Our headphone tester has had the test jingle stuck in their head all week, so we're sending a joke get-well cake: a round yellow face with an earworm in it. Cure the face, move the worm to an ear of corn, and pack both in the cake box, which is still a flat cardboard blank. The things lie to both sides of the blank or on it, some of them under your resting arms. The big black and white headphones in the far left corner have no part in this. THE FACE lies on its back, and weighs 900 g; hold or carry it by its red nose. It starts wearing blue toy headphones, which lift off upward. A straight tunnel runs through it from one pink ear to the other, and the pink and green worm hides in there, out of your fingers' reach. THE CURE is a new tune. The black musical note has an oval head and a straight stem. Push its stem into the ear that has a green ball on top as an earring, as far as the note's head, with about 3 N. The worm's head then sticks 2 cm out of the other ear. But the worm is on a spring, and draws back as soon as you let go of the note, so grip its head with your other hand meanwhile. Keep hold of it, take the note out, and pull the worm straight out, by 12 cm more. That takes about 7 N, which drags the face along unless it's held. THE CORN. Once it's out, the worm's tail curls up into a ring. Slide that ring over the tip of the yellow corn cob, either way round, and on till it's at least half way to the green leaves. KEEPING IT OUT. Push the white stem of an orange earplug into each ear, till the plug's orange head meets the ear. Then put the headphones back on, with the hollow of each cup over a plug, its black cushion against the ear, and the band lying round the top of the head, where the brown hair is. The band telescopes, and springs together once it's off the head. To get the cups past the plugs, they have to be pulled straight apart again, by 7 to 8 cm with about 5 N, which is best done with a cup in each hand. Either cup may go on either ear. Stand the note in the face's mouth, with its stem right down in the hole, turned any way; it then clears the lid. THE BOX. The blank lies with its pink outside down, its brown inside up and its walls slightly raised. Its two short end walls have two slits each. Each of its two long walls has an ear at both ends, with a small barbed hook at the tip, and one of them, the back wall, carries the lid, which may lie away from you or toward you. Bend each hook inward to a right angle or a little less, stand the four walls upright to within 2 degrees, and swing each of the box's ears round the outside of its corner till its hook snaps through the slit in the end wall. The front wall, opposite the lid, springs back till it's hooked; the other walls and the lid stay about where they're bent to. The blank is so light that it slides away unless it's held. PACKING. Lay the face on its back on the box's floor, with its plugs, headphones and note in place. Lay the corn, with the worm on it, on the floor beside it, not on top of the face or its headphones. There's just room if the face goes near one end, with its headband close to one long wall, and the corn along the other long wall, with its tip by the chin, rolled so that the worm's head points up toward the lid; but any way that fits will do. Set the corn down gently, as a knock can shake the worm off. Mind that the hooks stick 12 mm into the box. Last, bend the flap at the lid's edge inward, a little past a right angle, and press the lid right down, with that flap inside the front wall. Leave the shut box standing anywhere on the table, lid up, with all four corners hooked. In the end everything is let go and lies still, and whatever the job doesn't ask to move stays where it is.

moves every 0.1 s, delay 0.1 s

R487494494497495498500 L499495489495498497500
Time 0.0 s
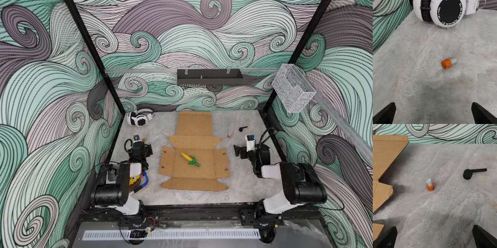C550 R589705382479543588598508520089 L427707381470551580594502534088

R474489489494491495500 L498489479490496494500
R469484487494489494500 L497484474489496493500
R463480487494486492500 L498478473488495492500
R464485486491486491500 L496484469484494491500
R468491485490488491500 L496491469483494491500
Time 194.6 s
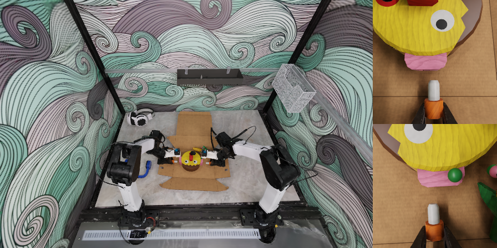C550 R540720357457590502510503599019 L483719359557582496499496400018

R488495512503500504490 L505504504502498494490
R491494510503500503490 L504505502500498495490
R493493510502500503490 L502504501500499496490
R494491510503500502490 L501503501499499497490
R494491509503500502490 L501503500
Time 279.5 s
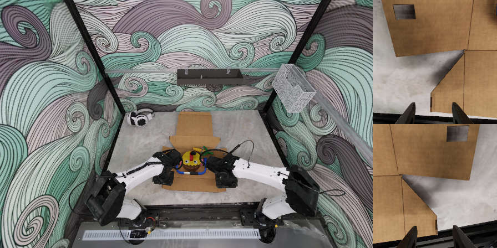C550 R556710319514599502599486496041 L470710325487599504599513494042

R501462497497498503500 L498463496497500499500
R509474507496498509500 L491477504495500493500
R514487517496498514500 L487491513493500487500
R517501526496498519500 L484506521492501482500
R512509529497496523500 L491511527493504477500
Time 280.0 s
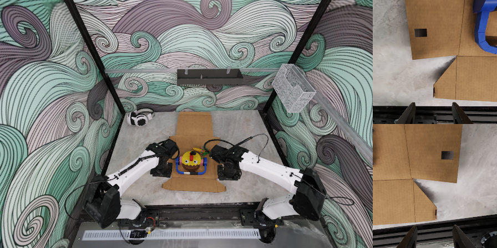C550 R557699325505600503600496492041 L469700331495600504600505499042

R507514529498493525500 L498514531495507474500
R502513532500492528500 L502515534497508473500
R499511532502491528495 L505511534499508473494
R497512531502491527495 L507508534501507473494
R495512528502491525500 L507507532501507474500
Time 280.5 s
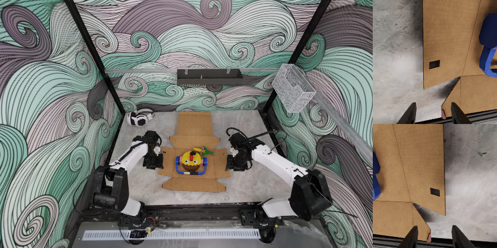C550 R565703339480598502597520488038 L463706343520598498598480503039

R495511525502491524500 L507506528501506475500
R492506516503492519500 L509503518502506481500
R492503514503493518500 L509501515502505482500
R492501514503494516500 L508500513501504484500
R494502514503495516500 L506502514500503484500
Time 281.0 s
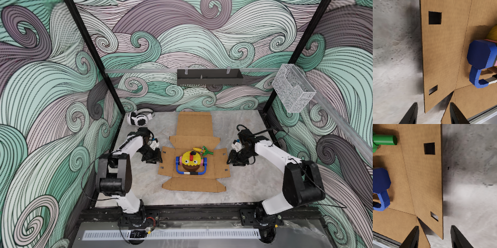C550 R566707347462592501592538490037 L462708353539592498592461501037

R494500512503496513500 L506502509500502487500
R493497512504496512500 L507501506500503488500
R492496512504496512500 L507499505501502488500
R494496513504496512500 L505500507500502488500
R495497512503497512500 L505501506500501488500
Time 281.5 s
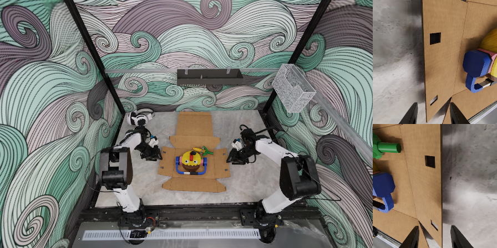C550 R567709351454589500588546491037 L462709358546589498589454501037

R495497511504497512500 L505501506499502488500
R495496510504497511500 L506500505499502489500
R494496508503497510500 L507499502500502490500
R493495506503497508500 L507499499500501491500
R493495504503497508500 L507498497500501492500
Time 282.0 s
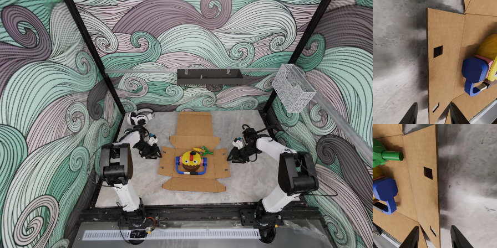C550 R567710354449586501586551491037 L461710362551586498586449501037

R493495503503497507500 L506499496499501493500
R494495503503497507500 L506499496499501493500
R494495503503497507500 L506499496499501493500
R494495503503497506500 L506499496499501493500
R494496503503498506500 L506499496499501493500
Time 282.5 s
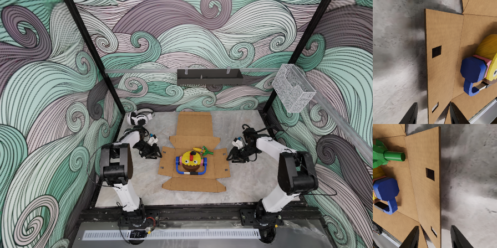C550 R567710354448586501585552492037 L461710362552585498585448501037

R494496503502498506500 L506499496499501493500
R494496502502498506500 L506499496499501493500
R494496502502498506500 L506499496499501493500
R494496502502498506500 L506500496499501494500
R494496502502498506500 L505501496498501496500
R494496502502498506500 L503502495
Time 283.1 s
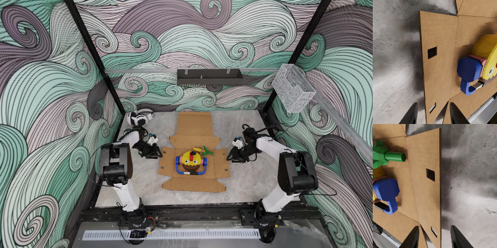C550 R567710354448586501585552492037 L462709362555583499583445500037

R494496502502498506500 L502502495
R495496502502498506500 L502501496
R497497501502498504500 L502501496
R498499501 L502501496
L502501496
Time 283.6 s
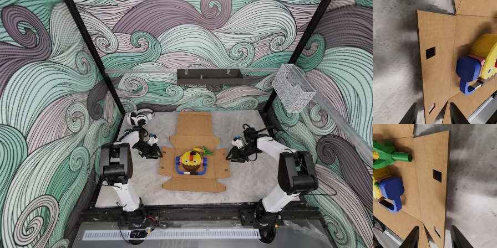C550 R566709355445583501583555494037 L463710362556583499583444499037

L501501496
L501501496
L501501497
L501501497
L501501497
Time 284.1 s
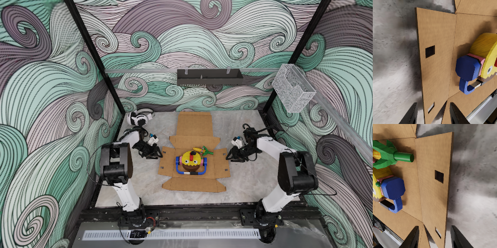C550 R565709355444583502583556495037 L463710361557582498582443500037

L501501498
L501501497
L501501497
L501501497
L501501497
L501501497
L501501498
R499507500 L503509500
R497514502499501500500 L505516503
R494519501 L509521504
R491521499 L511521505
R489514499 L513513505
